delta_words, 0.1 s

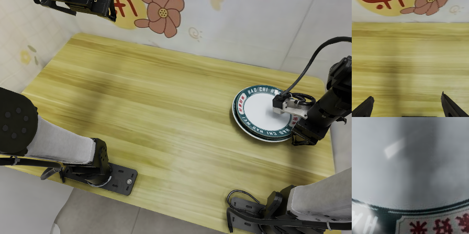R 362 517 245, 1 100 -3, 66 2 75, 62. L -187 251 418, 11 88 46, 97 1 -25, 92. Camera 551, 0 86 51, 100 0 0

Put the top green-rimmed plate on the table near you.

R left 30 up 3 away 29 tipaway 1 tipleft 1 close 1 L right 0
